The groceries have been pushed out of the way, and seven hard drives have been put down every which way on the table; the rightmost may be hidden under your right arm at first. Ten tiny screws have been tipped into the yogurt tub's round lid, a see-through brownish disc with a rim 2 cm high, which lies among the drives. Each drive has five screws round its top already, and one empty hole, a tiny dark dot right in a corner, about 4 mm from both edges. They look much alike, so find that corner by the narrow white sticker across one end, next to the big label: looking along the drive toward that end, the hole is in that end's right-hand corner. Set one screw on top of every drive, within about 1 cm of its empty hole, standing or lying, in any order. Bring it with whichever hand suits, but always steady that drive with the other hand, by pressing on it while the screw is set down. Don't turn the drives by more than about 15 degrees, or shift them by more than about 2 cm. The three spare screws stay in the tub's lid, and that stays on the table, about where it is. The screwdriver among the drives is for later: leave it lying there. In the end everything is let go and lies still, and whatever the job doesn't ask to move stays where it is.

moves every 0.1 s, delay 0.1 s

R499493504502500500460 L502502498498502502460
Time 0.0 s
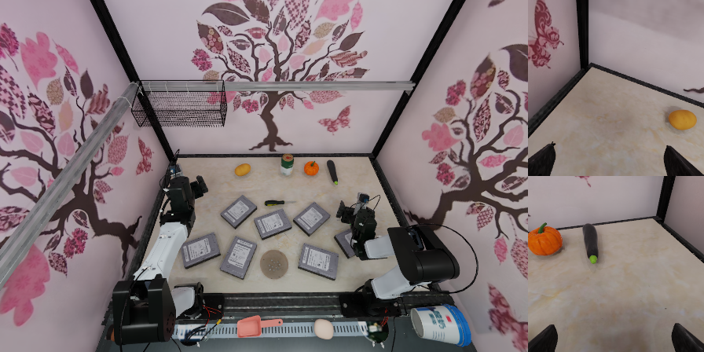C550 R595698374518530594598503481092 L423662377474536590593485533093

R498485508504500500460 L504504495496504504460
R486477506504496500460 L512513484489516512460
R474469504505492501460 L520520473483526519460
R452474489500484500467 L529528458479538526468
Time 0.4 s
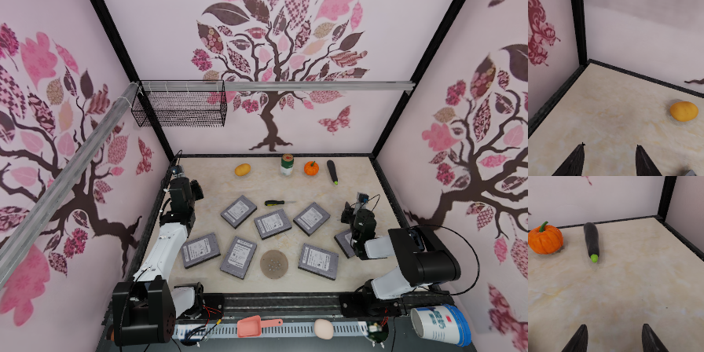C550 R594697373516530594598503482034 L425664375478540589596491528035

R438486475493478499487 L536535450477546530488
R427502462485473497500 L541541445478553530500
R425515453479470494500 L545544442479557529500
R424526446473467490500 L549544439483559524500
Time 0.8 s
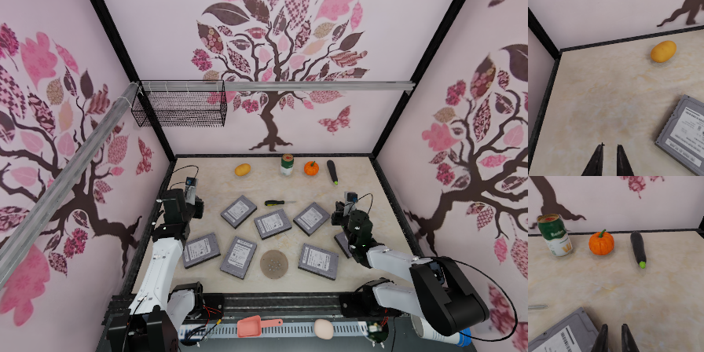C550 R573688366492530595600503508012 L434672361501554584597519487013

R424527442471465487500 L552543435486561519500
R425519440471464485500 L554542431489562511500
R427515438472463483500 L554540428490561505500
R433516434472463478500 L554538429490557495500
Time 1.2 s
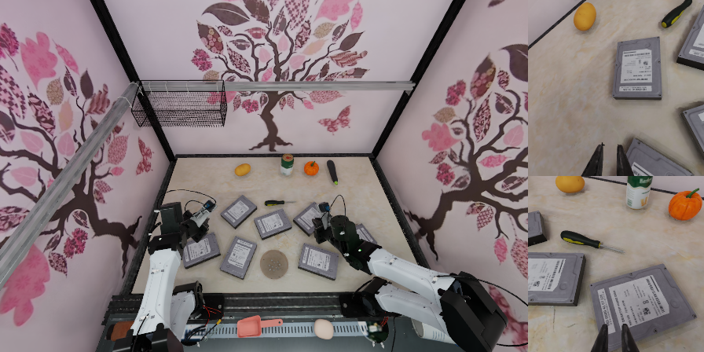C550 R546693348462554575589500546012 L447683344532568566571530436013

R437520430471463475500 L553534429489553487500
R444523428473465472500 L545528439487541481500
R450523429475468470500 L538522448484531478500
R462520442480474473500 L527513462486519480500
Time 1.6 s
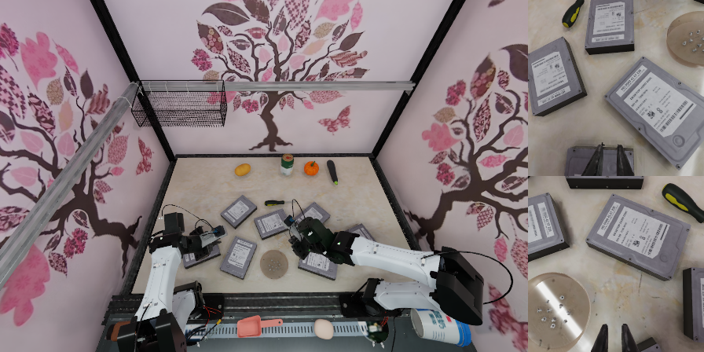C550 R522697327454580539563499578012 L459694327561571536535516408013

R470517454484480477500 L520506474489512484500
R487513472490489483500 L514500482493506488500
R495511483493493488500 L511498486494504491500
R502508490496497492500 L510497487495502492500
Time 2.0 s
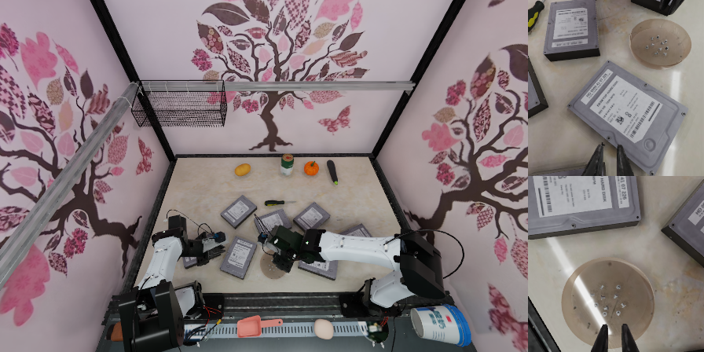C550 R511703315465592518545500589012 L462698322571567522525505403013

R503506494497498494500 L509497487494501492500
R502502496498498496500 L508496488495501493500
R501500496499498497500 L508497488495501493500
R500498497 L508497488494500493500
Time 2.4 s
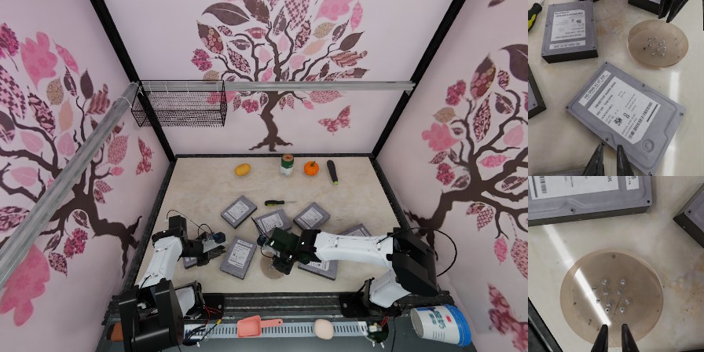C550 R512705313470594515544500590012 L463698322572567521524504403013

R499498497 L507497490495500494500
R499498497 L505498493496500496500
R499498497 L503498496498500497500
R500498498 L501500498
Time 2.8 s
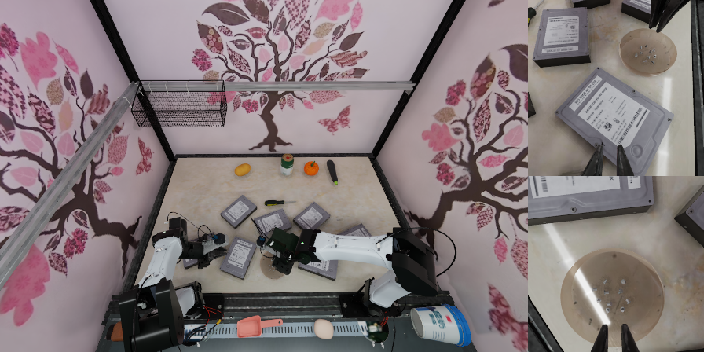C550 R511705313470594515544500590012 L464698319575564518524499403013

R501499498
hold
hold
hold
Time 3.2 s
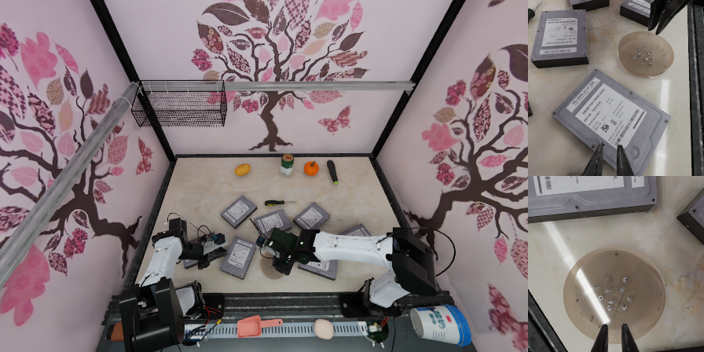C550 R512705313471595514543499590012 L465698319576563518524498403013

hold
hold
R496501501499503500500
R493503502499505500500
R488507503498509499500
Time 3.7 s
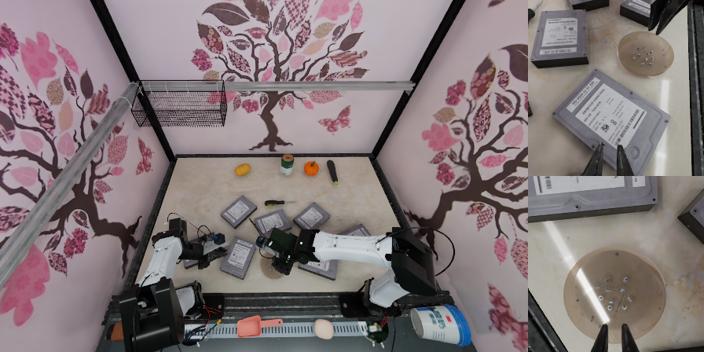C550 R511705313472595514543499590012 L465698319576563518524498403013

R485510504498513499500
R482511506498516499500
R482511507499518499500
R485508507499517500500
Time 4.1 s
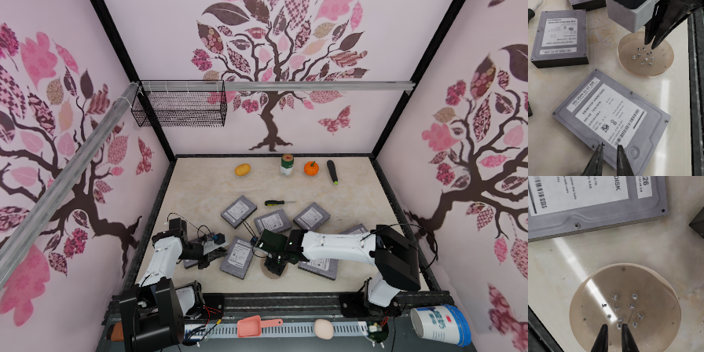C550 R506708313475596513550501586012 L465698319576563518524498403013

R489506507500515500500
R496503506501511500500
R499501506501508500500
R501500505501506500500
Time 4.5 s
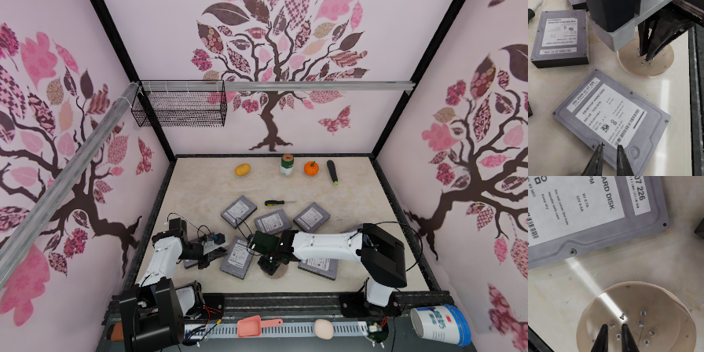C550 R502710313477596514559502581012 L465698319576563518524498403013

R501500504502504500500
R502500504502504499500
R502500504502503499500
R502501503
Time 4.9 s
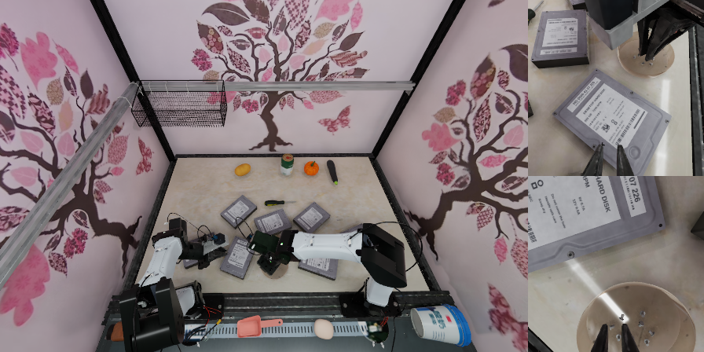C550 R502710314477596515561502579012 L465698319576563518524499403013

R501501502
R501501501
hold
hold
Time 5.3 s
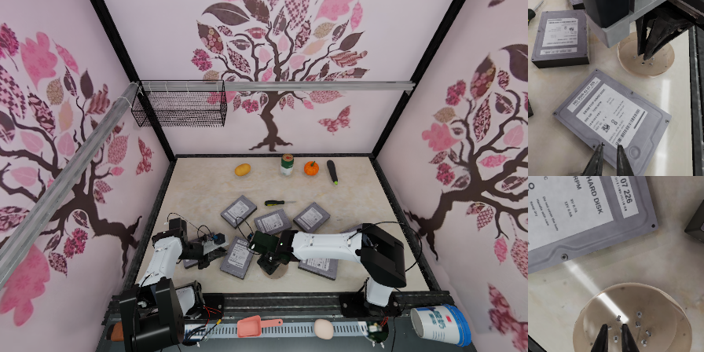C550 R502710315478596517563501578012 L465698319576563518524499403013

hold
R501504499499500499500
R502508499499500498500
R503512499498500497500
R504514498498500496500
R504514498498500496500
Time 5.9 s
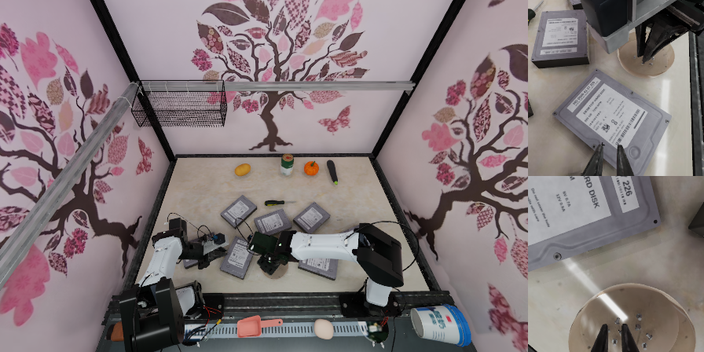C550 R503713314480597516563500578012 L465698319576563518524499403013

R504514498498500497500
R503511498
R503509499499500498500
R503508499
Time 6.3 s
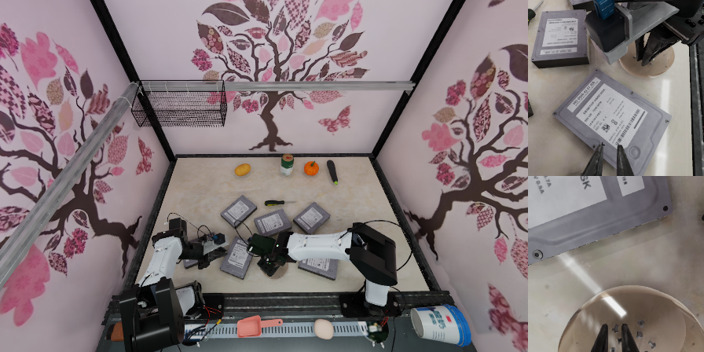C550 R503716314483597515563499578012 L465698319576563518524499403013

R503508499
R502507499
R503507499499500499500
R503507499
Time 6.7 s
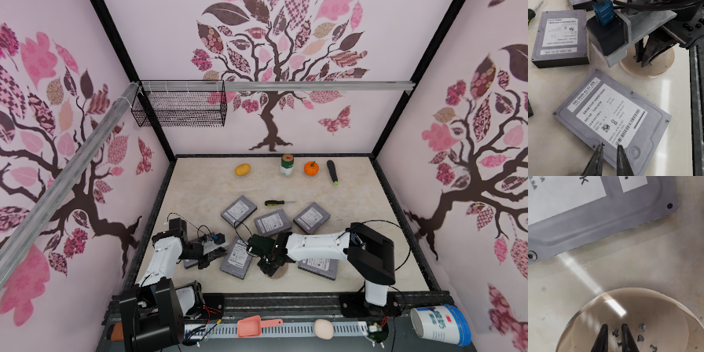C550 R503717314484598515563498578012 L465698319576563518524499403013

R503506498
R503505499
R503503499
R503503499
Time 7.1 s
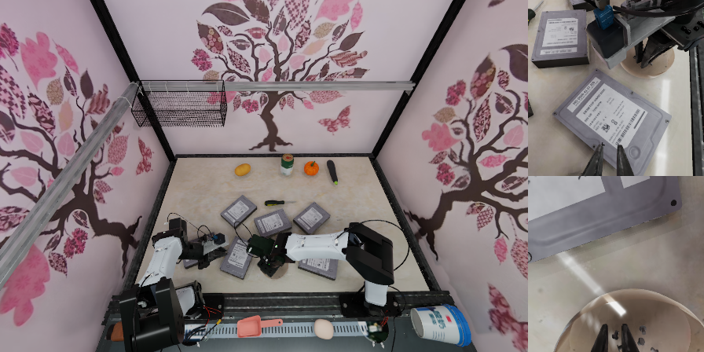C550 R504718314485598515563498578012 L465698319576563518524499403013

R503503499
R503503499
R503503499
R503503499
R503503498
R502501499500500499487
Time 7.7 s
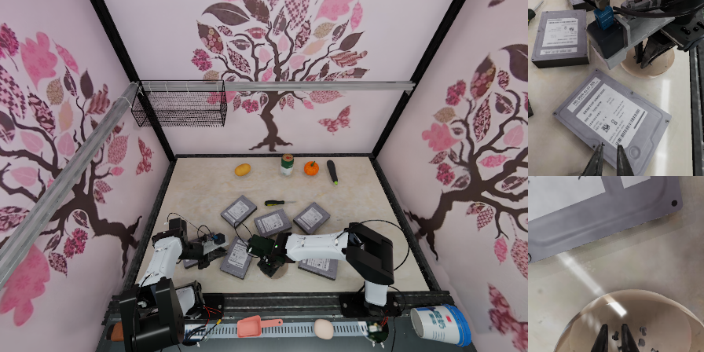C550 R504718314484598515563498578012 L465698319576563518524499403013

R502500499500500500487
R503500499
R504500499
R504500499
R504500499
R504500499
R504500499
R503500499
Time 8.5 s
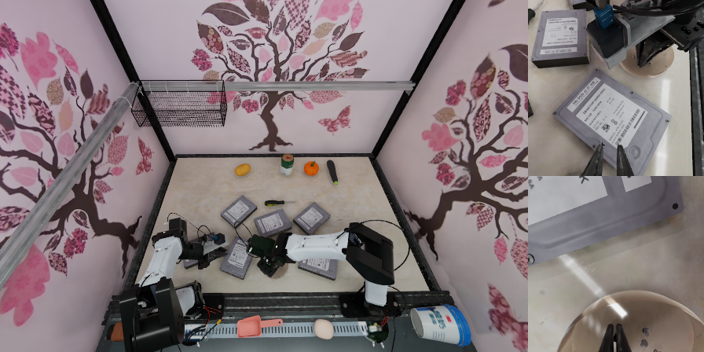C550 R503718314483597515563499578003 L465698319576563518524499403013

R503500499
R503500499
R499492500500500501497
R494485502502500505497
R486469506504499510497
R478454510506499516497
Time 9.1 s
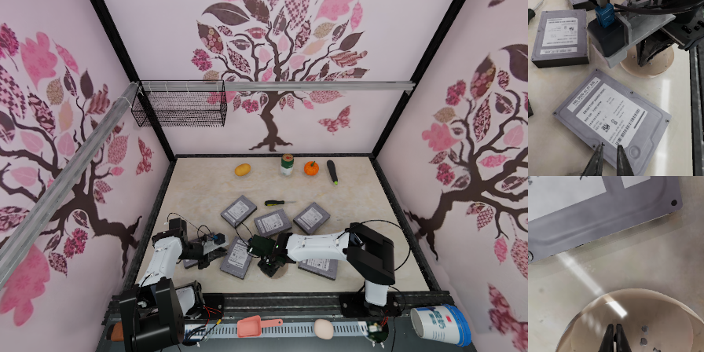C550 R504718314483597515563499578003 L465698319576563518524499403013

R470446520510499521497
R465445528513499524497
R462461538515498522497
R463475546517499519497
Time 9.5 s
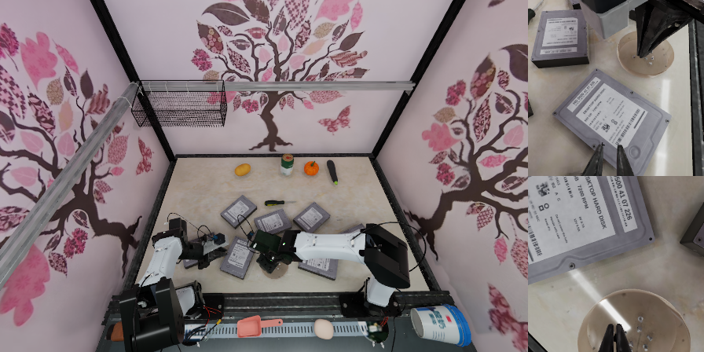C550 R499708317470593520562503578003 L465698319576563518524499403013

R467487546516499515497
R470495542514499511497
R476499531510499508497
R480497522508499506497
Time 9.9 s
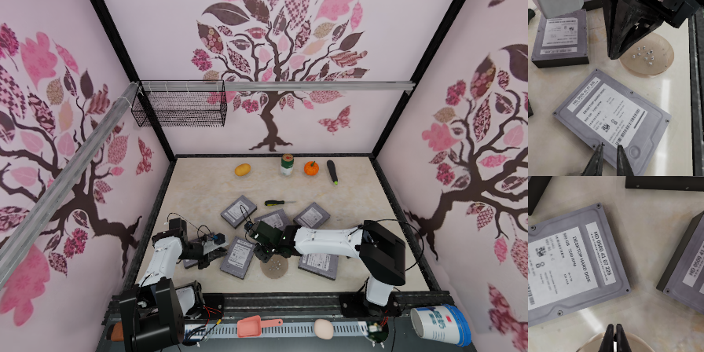C550 R494707327462588529562501578003 L465698319576563518524499403013

R482491516507499507497
R483489513506499506497
R484489512505499506497
R486490511505500505497
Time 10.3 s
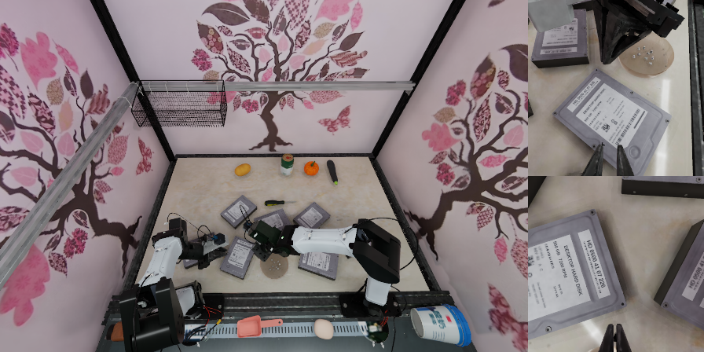C550 R493709329462587531562500579003 L465698319576563518524499403013

R486489511505500506497
R485489511505500506497
R485489511504500506497
R487490510504500505497
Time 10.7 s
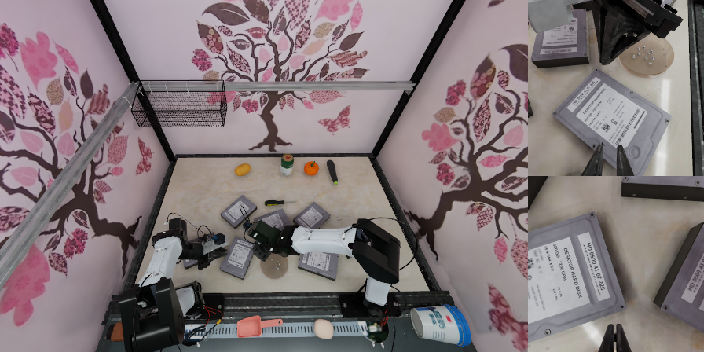C550 R492709330461586532562499579003 L465698319576563518524499403013

R490490508503500504497
R492490506502500503497
R494492504
R497496502
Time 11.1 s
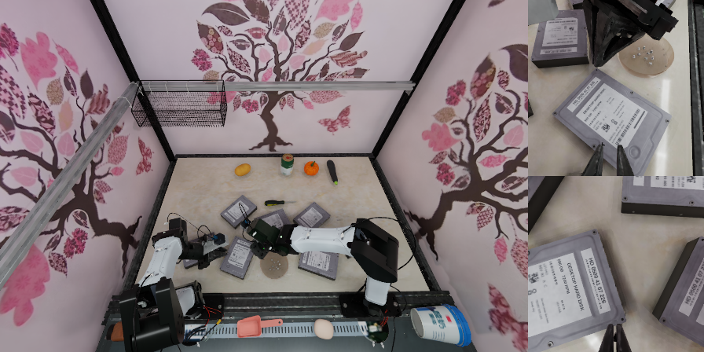C550 R489707332458584534562499579003 L465698319576563518524499403013

hold
R502502499
R502502499
R502502499
R502502498
R502502498
R502502498
R502502499
R502502499
R502502499
